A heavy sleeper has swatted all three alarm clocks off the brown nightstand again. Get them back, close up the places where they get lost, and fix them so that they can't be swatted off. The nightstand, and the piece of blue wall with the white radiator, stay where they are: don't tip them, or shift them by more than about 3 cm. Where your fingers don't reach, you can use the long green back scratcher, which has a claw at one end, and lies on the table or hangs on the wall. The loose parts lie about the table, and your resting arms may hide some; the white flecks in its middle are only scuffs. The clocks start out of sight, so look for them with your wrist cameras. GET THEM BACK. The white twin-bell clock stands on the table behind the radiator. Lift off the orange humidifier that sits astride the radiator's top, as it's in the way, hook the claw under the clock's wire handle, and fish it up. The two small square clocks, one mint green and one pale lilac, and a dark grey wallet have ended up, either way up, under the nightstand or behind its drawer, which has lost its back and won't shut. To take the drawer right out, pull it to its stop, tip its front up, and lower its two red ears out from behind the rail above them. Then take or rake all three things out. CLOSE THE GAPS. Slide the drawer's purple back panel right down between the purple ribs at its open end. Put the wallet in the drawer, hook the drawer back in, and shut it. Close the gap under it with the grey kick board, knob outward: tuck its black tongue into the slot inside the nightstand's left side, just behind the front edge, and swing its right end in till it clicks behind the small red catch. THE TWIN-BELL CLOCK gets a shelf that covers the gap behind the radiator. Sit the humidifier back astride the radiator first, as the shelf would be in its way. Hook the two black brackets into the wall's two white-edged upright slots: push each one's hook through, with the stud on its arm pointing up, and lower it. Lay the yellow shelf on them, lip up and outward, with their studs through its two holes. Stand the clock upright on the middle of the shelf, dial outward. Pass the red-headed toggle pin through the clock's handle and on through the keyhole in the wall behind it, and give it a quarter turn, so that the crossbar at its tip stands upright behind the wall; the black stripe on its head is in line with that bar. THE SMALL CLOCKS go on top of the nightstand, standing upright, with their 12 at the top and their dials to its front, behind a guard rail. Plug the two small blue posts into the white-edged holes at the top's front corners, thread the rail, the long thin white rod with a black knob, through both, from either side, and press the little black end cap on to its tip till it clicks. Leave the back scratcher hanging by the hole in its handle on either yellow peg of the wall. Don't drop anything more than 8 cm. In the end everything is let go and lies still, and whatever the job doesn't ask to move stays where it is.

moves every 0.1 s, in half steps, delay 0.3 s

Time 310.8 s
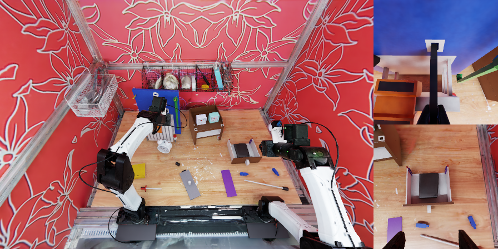C549 R590652344500577564600500500059 L465662397506574567600499491008

L505492509
L505494509
L504498506
L503496504
L503494504
L503494504
L501494503
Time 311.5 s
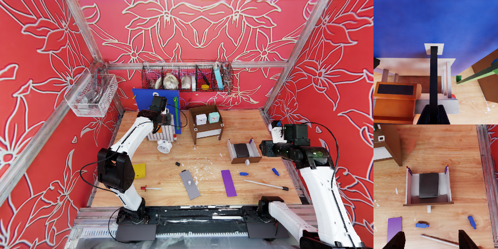C549 R590652344500577564600500500059 L466661397507574567600499491008

hold
hold
hold
L502498505
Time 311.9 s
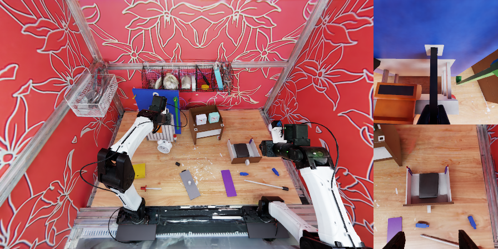C549 R590652344500577564600500500059 L466661398507574567600499491008

L504498511
L504500515
L503500517
L503500517
L503500517
L501500512
L501500507
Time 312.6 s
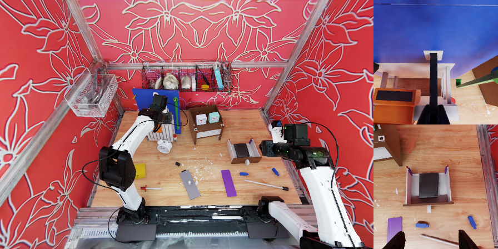C549 R590652344500577564600500500059 L466661400506574567600499491008

L501504503
L502510501498502499493
L500516500
L501522498496502500493
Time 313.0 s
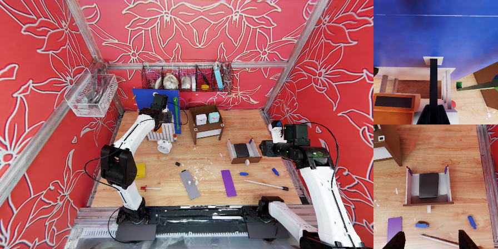C549 R590652344500577564600500500059 L466661401506574567600500492008

L501522498
L501522498
L501520498
L501520498
L501522498
L501520498
L501520498
L499518497
L499510497
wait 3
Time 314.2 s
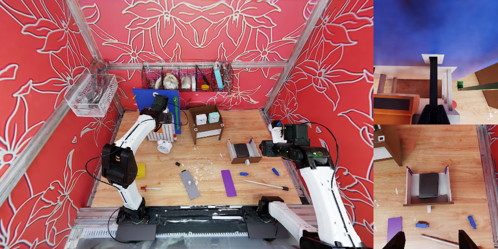C549 R590652344500577564600500500059 L466663401505575566600500492008

hold
hold
hold
L503500499
L505500498
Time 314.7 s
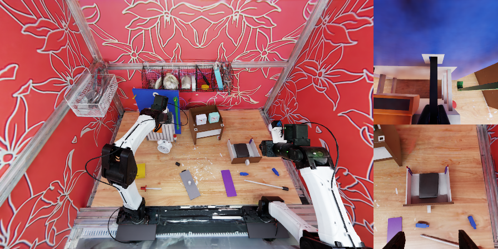C549 R590652344500577564600500500059 L466663401506575566600499492008

L504500500500502500517
L504500500500502500517
L504500500500502500514
L504494502
L501492503
L501492503
L499470469506504501500
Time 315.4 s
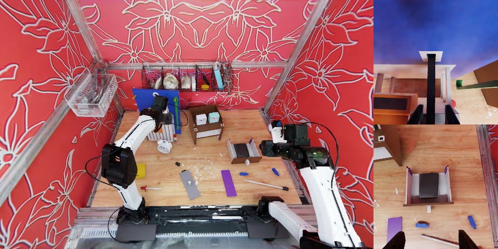C549 R590652344500577564600500500059 L467664401507575566600499491023

L497448435508508502500
L477456416503508504500
L456464415497504505500
L449490425491502509500
L440528430479500512507
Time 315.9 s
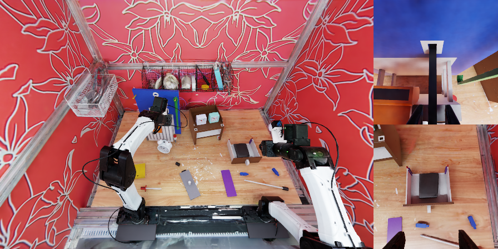C549 R590652344500577564600500500059 L466663397507575566599500490023

L435548432474500514507
L437548433474500514500
L438544429474502512500
L441538428473502510500
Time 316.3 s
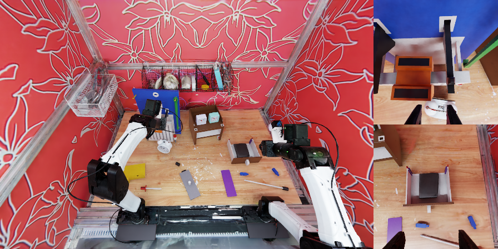C549 R590652344500577564600500500059 L458661387505577564599503489028

L442538431473502510500
L444540427472502509500
L448544423472502507500
L449542421471502506500
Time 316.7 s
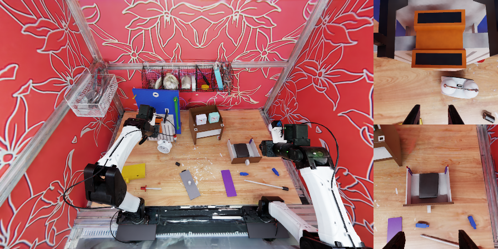C549 R590652344500577564600500500059 L448669379499585553599508489030

L451540420471502504506
L454540419471502502506
L458542416471500502500
L459540412470500499500
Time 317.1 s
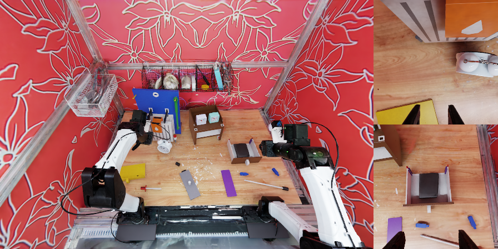C549 R590652344500577564600500500059 L439677370495591541599510489031

L462538411470500497500
L465536411471500495500
L468536408471498495505
L473538408472496494505
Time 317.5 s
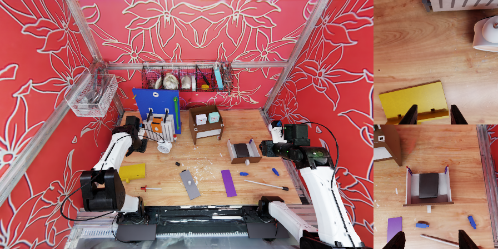C549 R590652344500577564600500500059 L431684360494596528599509490036

L475534411473496492500
L471536416477490492500
L469536419482486492500
L471536425484484492500
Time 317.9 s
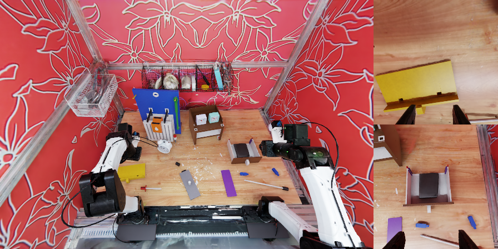C549 R590652344500577564600500500059 L425689350494598517599507492040

L486520449490490493500
L493516459494490495500
L495514463495490496500
L493516459494486495500
